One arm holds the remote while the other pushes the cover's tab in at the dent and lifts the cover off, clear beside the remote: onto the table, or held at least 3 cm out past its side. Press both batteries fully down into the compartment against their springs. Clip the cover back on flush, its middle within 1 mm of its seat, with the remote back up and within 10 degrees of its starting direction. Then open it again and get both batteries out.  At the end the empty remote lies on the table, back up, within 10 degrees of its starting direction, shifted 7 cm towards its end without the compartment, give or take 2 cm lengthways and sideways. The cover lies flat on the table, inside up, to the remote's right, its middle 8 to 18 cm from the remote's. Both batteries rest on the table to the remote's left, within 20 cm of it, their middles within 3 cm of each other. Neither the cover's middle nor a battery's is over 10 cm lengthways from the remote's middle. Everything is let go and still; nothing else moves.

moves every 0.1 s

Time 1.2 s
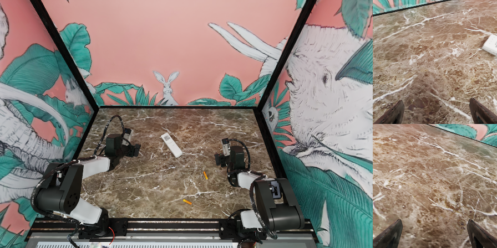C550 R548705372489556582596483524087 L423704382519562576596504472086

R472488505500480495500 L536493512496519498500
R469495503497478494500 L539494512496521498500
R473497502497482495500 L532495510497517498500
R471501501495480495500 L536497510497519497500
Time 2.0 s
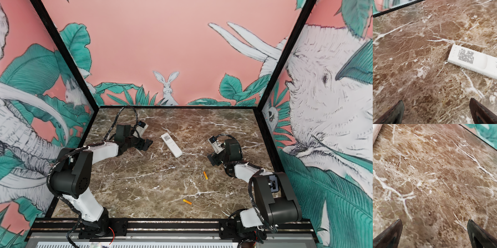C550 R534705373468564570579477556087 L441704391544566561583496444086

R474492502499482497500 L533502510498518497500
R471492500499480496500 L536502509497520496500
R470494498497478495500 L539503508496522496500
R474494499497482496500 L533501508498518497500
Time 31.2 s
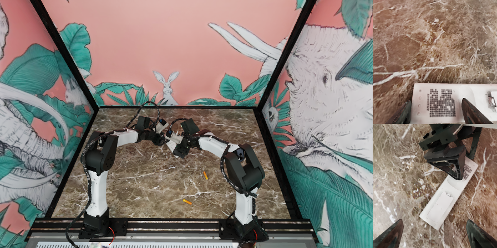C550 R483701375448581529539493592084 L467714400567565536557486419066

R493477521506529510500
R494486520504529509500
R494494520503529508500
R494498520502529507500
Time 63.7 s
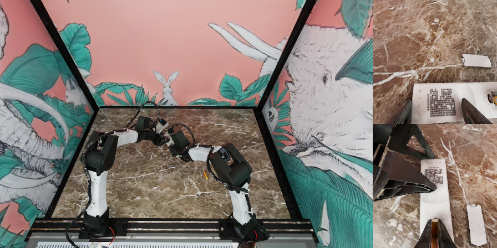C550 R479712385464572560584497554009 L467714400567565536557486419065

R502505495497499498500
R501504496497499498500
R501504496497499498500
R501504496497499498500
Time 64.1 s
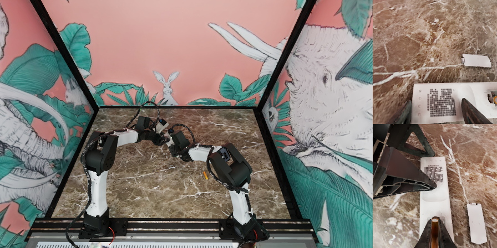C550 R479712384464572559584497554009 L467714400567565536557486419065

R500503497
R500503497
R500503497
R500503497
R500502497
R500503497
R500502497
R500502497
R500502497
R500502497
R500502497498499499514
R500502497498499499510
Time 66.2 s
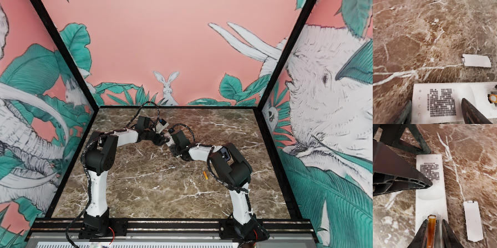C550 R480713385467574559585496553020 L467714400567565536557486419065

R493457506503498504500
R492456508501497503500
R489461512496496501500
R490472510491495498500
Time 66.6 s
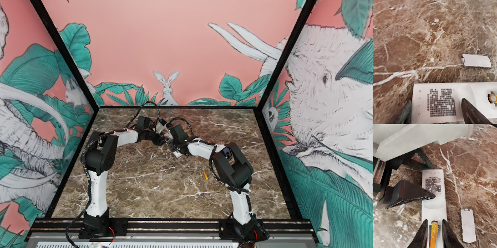C550 R477702388464574557584498555020 L467714400567565536557486419065

R495485505492496498500
R502503498493497497500
R507532490490498494500
R505546492490498493500
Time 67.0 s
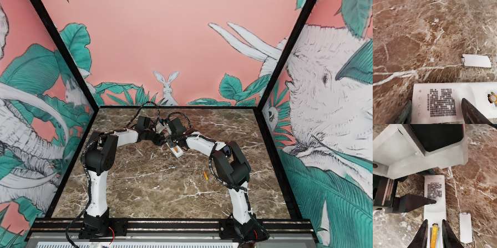C550 R476702389465578551582500557020 L467714400567565536557486419065

R504538495493499495500
R502522497496499497500
R501502500
R500495502
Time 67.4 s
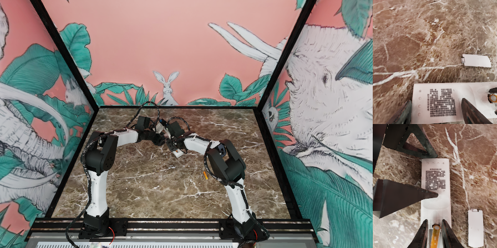C550 R477711387469583546582499557020 L467714400567565536557486419065

R500495502
R500495501
R500495501
R500495502
R500495502
R500495502
R500495501
R500495502
R500495501
R497471504505499505500
R494447507509499508500
R495448507509499508500
R495452507509500507500
R498485503503500503500
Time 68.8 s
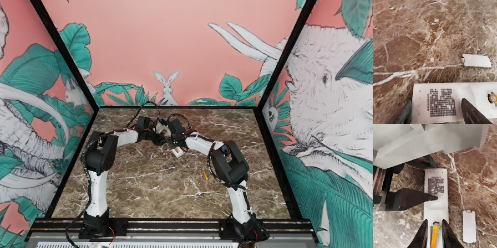C550 R476704388466580549582500558020 L467714400567565536557486419065

R501519498497500498500
R502522498497500497500
R502519498497500498500
R501510499
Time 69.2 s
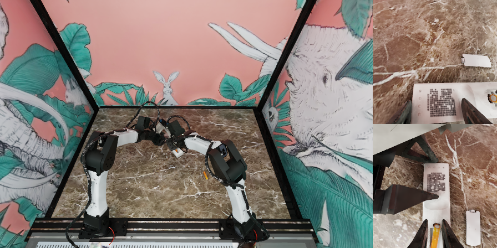C550 R476708388467582547582500558020 L467714400567565536557486419065

R501502499
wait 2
R500501500500500500495
R500501500500500500495
R500501500500500500491
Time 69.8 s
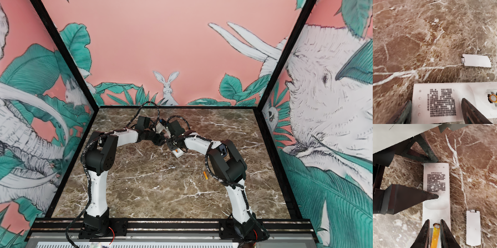C550 R476708388467582547582500558013 L467714400567565536557486419065

R501501500500500500492
hold
hold
hold
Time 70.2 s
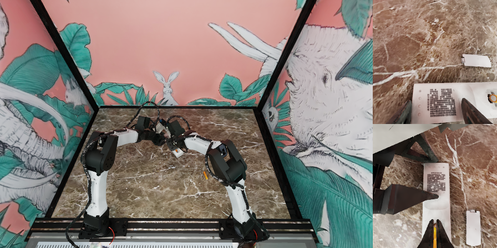C550 R476709388467582547582500558005 L467714400567565536557486419065

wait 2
R502506501500501499500
R503510502500501497500
R504511499498501497500
R505512496497500496500
R505510493496500497500
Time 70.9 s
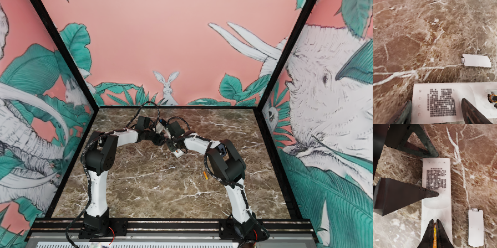C550 R477711387469584545582500558005 L467714400567565536557486419065

R505509491495499497500
R504508492495499497500
R505509491495499497500
R505511488493499497500
R506512487493499496500
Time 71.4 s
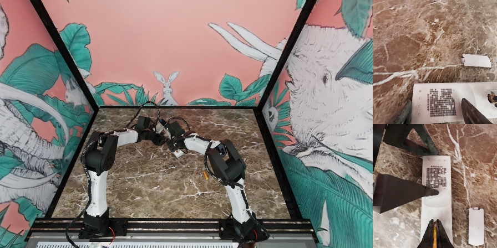C550 R477711387469584544582500558005 L467714400567565536557486419065

R507514486492499495500
R507514486492499495500
R507514486492499495500
R507514486492499496500
R507514486492499496500
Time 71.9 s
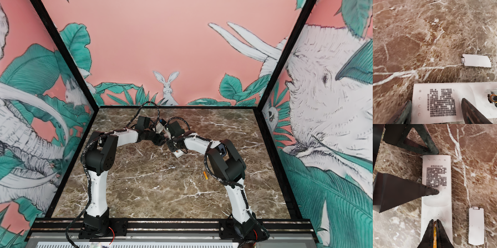C550 R477711387469584544582500558005 L467714400567565536557486419065

R507514487493499496500
R507514487493499495500
R507514486493499495500
R507514487493499495500
R507514487493499495500
R507514487493500495500
R507514487493500495500
R507514487493500495500
R507514487493500495500
R505510491495499497500
R502506495497499499500
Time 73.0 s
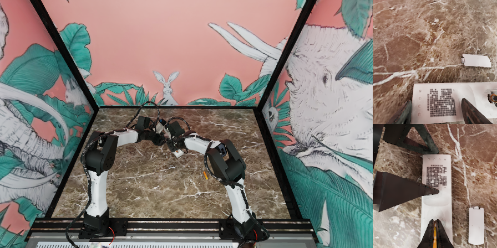C550 R477711386469584544581500558005 L467714400567565536557486419065

R502508493497499498500
R502510490496499498500
R502510491496499498500
R503510492496499498500
R503510492496499498500
R503510492496499498500
R503510492496499498500
R503510492496499498500
R503510492496499498500
R503510492496499498500
R503509492496499498500
R503509493496500498500
R503509493496500498500
R503509493496500498500
R503509493496500498500
R503509493496500498500
R503509493496499498500
R503508494497499498500
R503507495497500498500
R503507495497500498500
R503507495
R503507495
R503507496
R502507496
R502507496
R503507496
R502507496
R502507496
R502507496
R503507496
R501500498499500499500
R500494500500500500500
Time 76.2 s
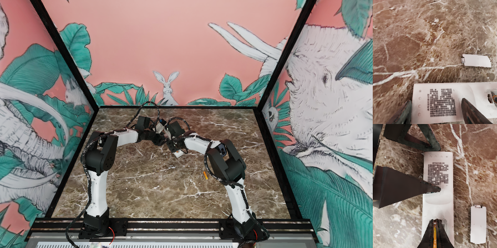C550 R478713385469586541581501559005 L467714400567565536557486419065

R500491500
R497483506503500502500
R496481506503500502500
R496480506504500502500
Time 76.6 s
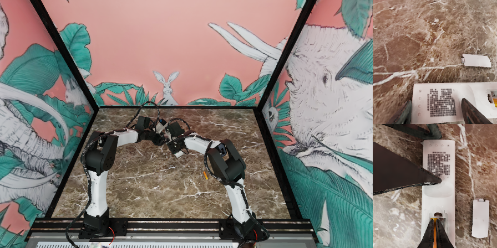C550 R479714383471588538581501559005 L467714400567565536556486419065

R495480508505500503500
R493479510506500504500
R493479510506500504500
R493479510506500504500
R493479510506500504500
R493479510506500504500
R493479510506500504500
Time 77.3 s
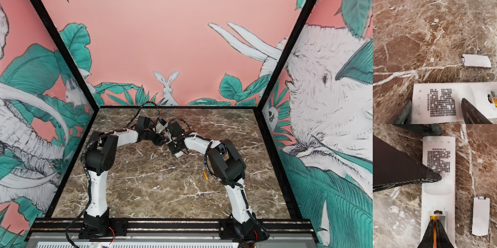C550 R479714383472589537581501559005 L467714400567565536556486419065

R493480510506500504500
R493480510506500504500
R492480511506500504500
R492481511506500504500
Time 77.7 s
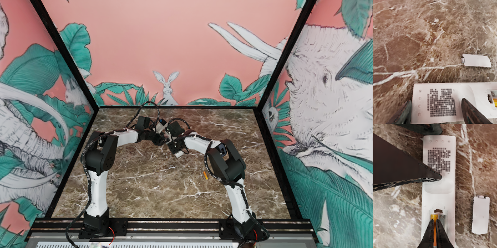C550 R479713383472589536581502559005 L467714400567565536556486419065

R493482511506501504500
R494484510506501504500
R494485509506501504500
R494485510506501504500
R494485510506501504500
R494485510506500504500
R494485510506500504500
R494485510506501504500
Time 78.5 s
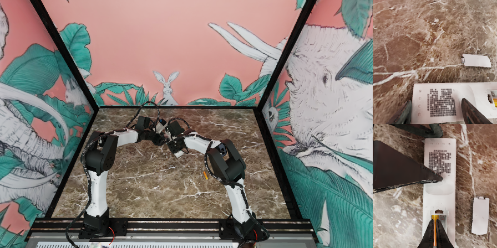C550 R479713383471589536581502559005 L467714400567565536556486419065

R494485510506501504500
R494485510507501504500
R495485510507501504500
R497492506504500502514
R499499502501500501514
R498498503502500501508
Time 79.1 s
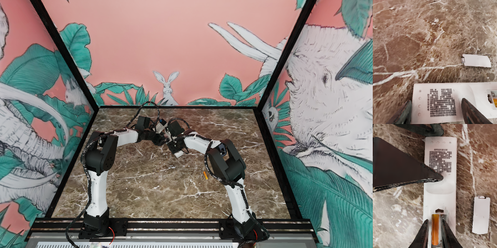C550 R479713382472589535581502559018 L467714400567565536556486419065

R497496505503500502500
R496496506503500502500
R496496506503500502500
R496482507505501503500
R495468508507501505500
R495465509508501505500
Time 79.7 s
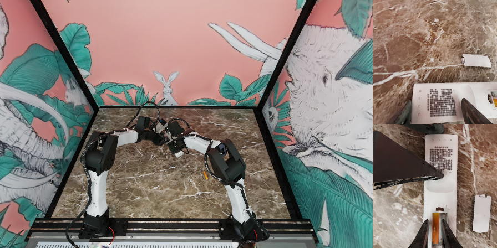C550 R479712382472589535581503559018 L467714400567565536556486419065

R495463509508501505500
R494480510506500504500
R495498508503500502500
R496502507
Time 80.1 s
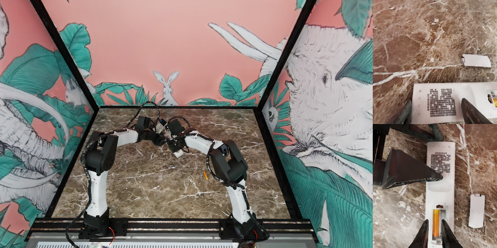C550 R479709382471589536580503559018 L467714400567565536556486419065

R496502508
R496502508503501501500
R496502508503501501500
R496502508503501501500
R496502508503501501500
R496502508503501501500
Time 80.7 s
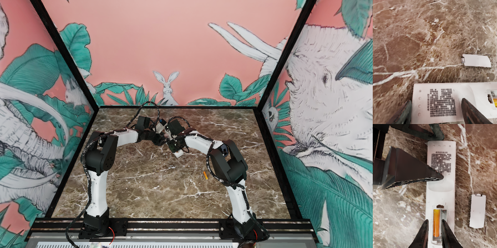C550 R479710382471589535580503559018 L467714400567565536556486419065

R496500508503501501500
R497497508504501501500
R497495507504501501500
R497495507503500501500
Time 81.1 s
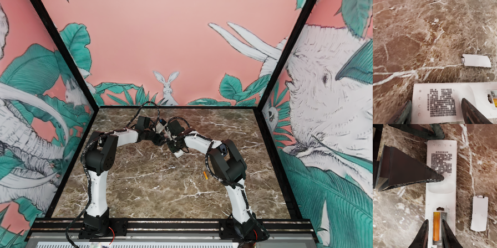C550 R479711382471589535580503559018 L467714400567565536556486419065

R497495506503500501500
R497495505
R498496505
R499496505
R498496504
R498496504
R498496504
R498496504
R498496504
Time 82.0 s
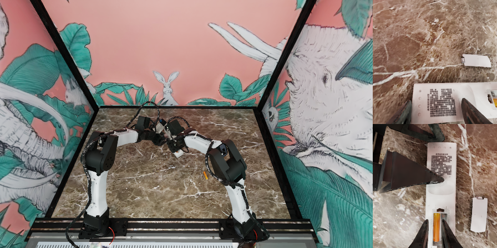C550 R478710383470589536580503559018 L467714400567565536556486419065

R499496504
R499497504
R500498503
R500498502
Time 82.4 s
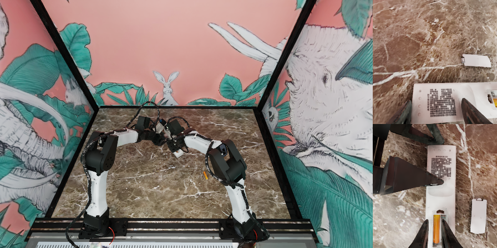C550 R478710383470588537580503559018 L467714400567565536556486419065

R500498502
R500498502
R500498502
R500498502
R500499501
R501499501
hold
R499490506505501503500
R498481511509501505500
R497474515513502507500
R498468516515502508500
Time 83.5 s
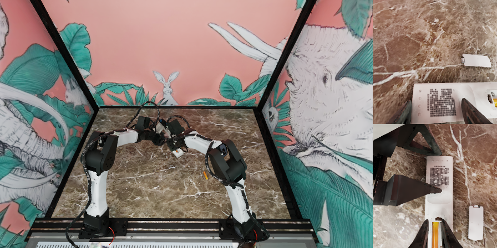C550 R477709386467585542581502559018 L467714400567565536556486419065

R500469513513502507500
R500471510510501506500
R502485506505501503500
R504497502
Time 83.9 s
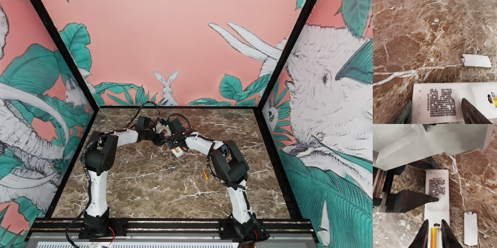C550 R475704388464580548581501559018 L467714400567565536556486419065

R506504500500501499500
R506507499
R506510499499501498500
R506512499
R506515498498501498500
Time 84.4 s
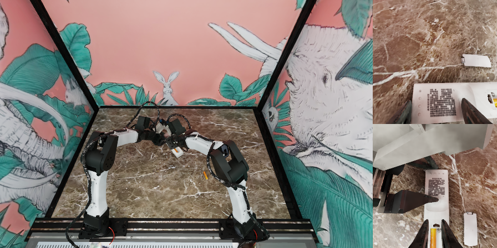C550 R476705388464580549581501558018 L467714400567565536556486419065

R506518498497501497500
R506519497497501497500
R506516498497500498500
R506511498
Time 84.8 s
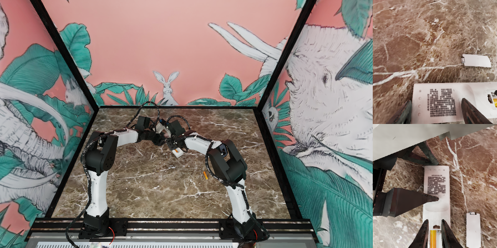C550 R476708388466581547581500558018 L467714400567565536556486419065

R505508498
R505507498
R505508498
R505507498
R505507498
R505507498
R505507498
R505507498
R505507498
R503506498
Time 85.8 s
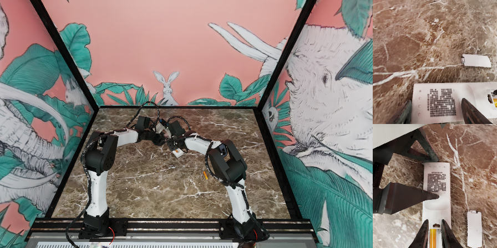C550 R476709388466582546581500559018 L467714400567565536556486419065

R502503500
R502502501
R502502501
R502502501
R502502501
R502502501
hold
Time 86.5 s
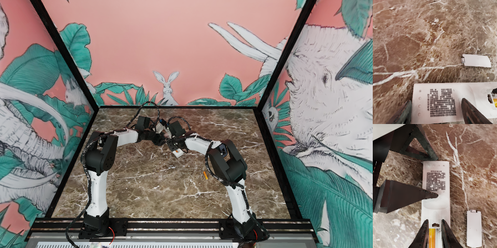C550 R477710388467582546581500558018 L467714400567565536556486419065

hold
hold
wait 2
R499500499500500500495
R499500499500500500495
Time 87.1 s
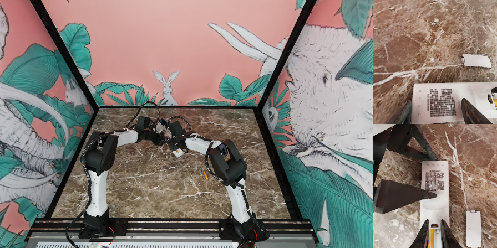C550 R477710388467582546581500558015 L467714400567565536556486419065

R499500499500500500492
R499499499500500500494
R499499499
hold
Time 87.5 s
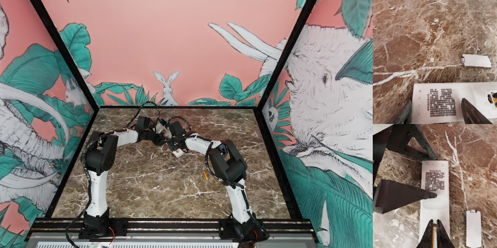C550 R477710388467582546581500558006 L467714400567565536556486419065

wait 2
R499501499499500501500
R498503499498499502500
R499506496497499501500
R501509493496498499500
R503509491495499498500
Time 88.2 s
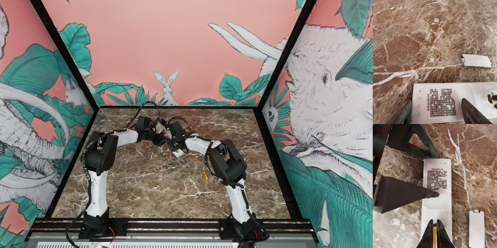C550 R477711387466583545581501559006 L467714400567565536556486419065

R504509490494499497500
R504508491495499498500
R505508490494499497500
R505508490494499497500
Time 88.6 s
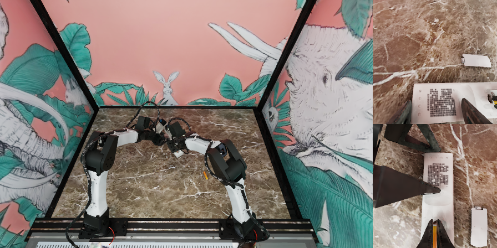C550 R477713386467584542581502559006 L467714400567565536556486419065

R506509489494499497500
R506510490494499497500
R505509491495499497500
R505508492495500497500
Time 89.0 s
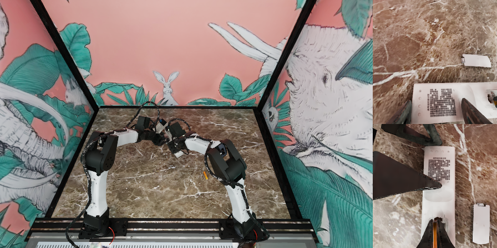C550 R478713385468585541580502559006 L467714400567565536556486419065

R505507492496500497500
R505508492496500497500
R505508492496500497500
R505508493496500497500
R505508493496500497500
R505508493496500497500
R505507493496500498500
R505507493496500497500
R505507493496500498500
R505507493496500498500
R505507493496500498500
R504507493496500498500
R501502498499500499513
R497497504502500501513
R495496505503500502508
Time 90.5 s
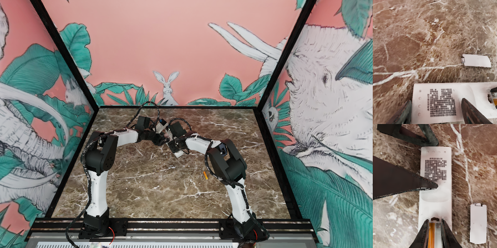C550 R479713385468585541581502559017 L467714400567565536557486419065

R493495505504500503500
R493495505504500503500
R494495505504500503500
R493480506506500504500
R492464507508500505500
R492461507508500505500
R493458507508500506500
R493471506505499504500
R494486505503499502500
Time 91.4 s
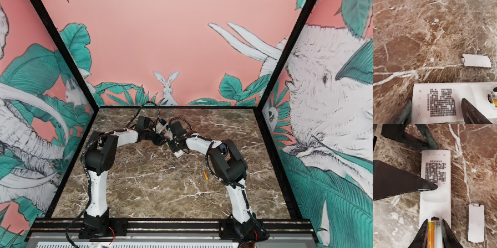C550 R479712386467585542581502559019 L467714400567565536557486419065

R494489505
R494488505503500502500
R494488505503500502500
R494488505503500502500
R494488505503500502500
R494488505503500502500
R494488505503500502500
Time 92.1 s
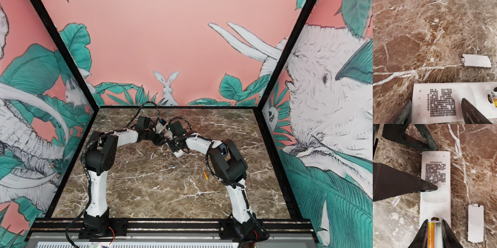C550 R478711386467584542581502559019 L467714400567565536557486419065

R495490504
R496493502
R498496501
R499496501
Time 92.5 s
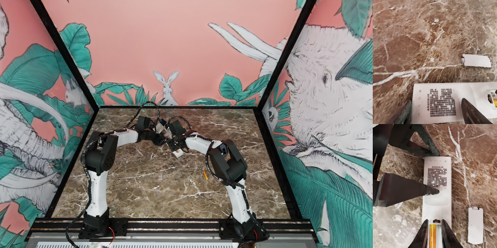C550 R477710386466584543581502559019 L467714400567565536557486419065

R499496501
R499496501
R499496501
R500496501
R500496501
R500497501
R499497501
R499496501
R498498502502501500500
R496499504504502500500
R496499504504502500500
R497499504504502501500
R500500504503502501500
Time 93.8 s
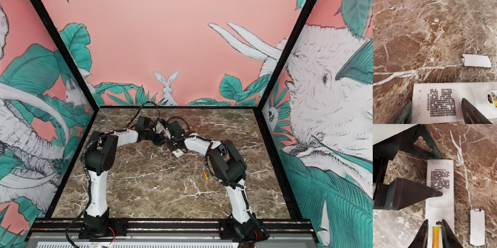C550 R476709386466583545581501559019 L467714400567565536557486419065

R501502504
R502502503
R502503502
R502503501
R502504501
R502503501
R502503501
R502504501
R502504501
R502504501
R502504501500501500495
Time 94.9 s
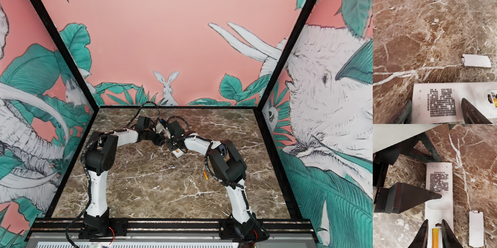C550 R475709387466582546581500559018 L467714400567565536557486419065

R502504501500501500495
R502504500500501500491
R503504500500501500493
R503504500
